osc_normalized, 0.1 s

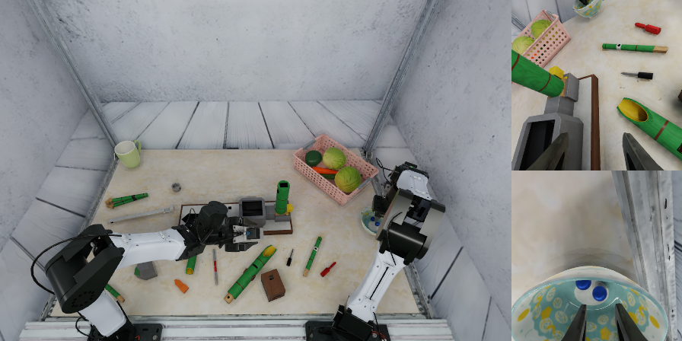R 349 -511 49, 1 0 -100, -35 -94 0, 26. L 268 -59 109, 29 -80 -53, -89 -2 -45, 53. Camera -127 -64 881, 65 0 -76, -1 -100 0

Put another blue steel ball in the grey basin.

[0.001, -0.001, -0.018, 0.000, 0.000, 0.000, 0.45, 0.000, 0.000, 0.000, 0.000, 0.000, 0.000, -0.13]
